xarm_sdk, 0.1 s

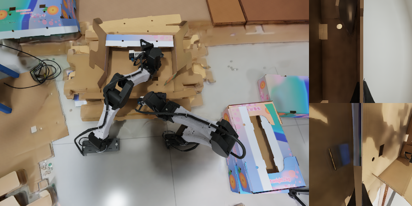R 231 -111 128, 73 -4 -68, 68 -6 73, 3. L 552 -39 199, 93 37 -2, 2 -1 100, 3. Camera -151 -29 1017, 36 -6 -93, -8 -100 3
right.set_servo_cartesian([230.8, -110.6, 128.0, 132.7, -1.1, 85.9])
right.set_gripper_position(28)
left.set_servo_cartesian([551.6, -38.9, 198.8, 91.0, -1.1, 112.0])
left.set_gripper_position(29)

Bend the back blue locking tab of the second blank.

right.set_servo_cartesian([231.6, -111.6, 127.7, 132.5, -1.5, 86.2])
right.set_gripper_position(0)
left.set_servo_cartesian([551.5, -38.8, 199.2, 90.5, -0.6, 112.1])
left.set_gripper_position(144)
